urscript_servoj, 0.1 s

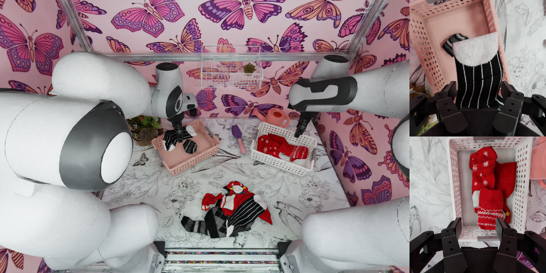R joints -3 -11 -1 -143 0 132 -112, 451 -333 232, 0 0 -100, 89 -45 0, 50. L joints 16 -8 -31 -142 -6 136 17, 447 182 207, 0 -1 -100, -95 -30 0, 65. Camera -136 61 890, 64 1 -77, 1 -100 0
servoj([-0.0443, -0.1884, -0.0171, -2.4911, -0.0068, 2.3064, -1.9480]) # right
rq_move(105) # right
servoj([0.2730, -0.1335, -0.5434, -2.4777, -0.1043, 2.3651, 0.2929]) # left
rq_move(61) # left

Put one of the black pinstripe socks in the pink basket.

servoj([0.2962, -0.0124, -0.5454, -2.4345, -0.0147, 2.4280, 0.2456]) # left
rq_move(180) # left
